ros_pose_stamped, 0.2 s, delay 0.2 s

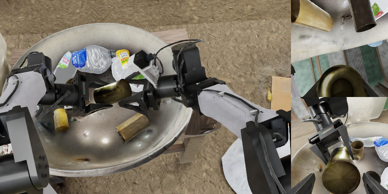R 344 89 228, 4 95 -31, 96 -12 -23, 82. L 347 148 194, 22 -85 -48, 97 13 21, 56. Camera -2 20 863, 46 3 -89, 2 -100 -2
right_pose: {position: {x: 0.3436, y: 0.0886, z: 0.2276}, orientation: {x: -0.649, y: -0.482, z: -0.372, w: 0.456}}
right_gripper: {position: 0.0818}
left_pose: {position: {x: 0.3471, y: 0.1475, z: 0.1938}, orientation: {x: 0.604, y: 0.610, z: -0.261, w: 0.441}}
left_gripper: {position: 0.0563}

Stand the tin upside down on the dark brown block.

right_pose: {position: {x: 0.3469, y: 0.1018, z: 0.2250}, orientation: {x: -0.659, y: -0.477, z: -0.368, w: 0.451}}
right_gripper: {position: 0.0813}
left_pose: {position: {x: 0.3471, y: 0.1475, z: 0.1938}, orientation: {x: 0.604, y: 0.610, z: -0.261, w: 0.440}}
left_gripper: {position: 0.0155}
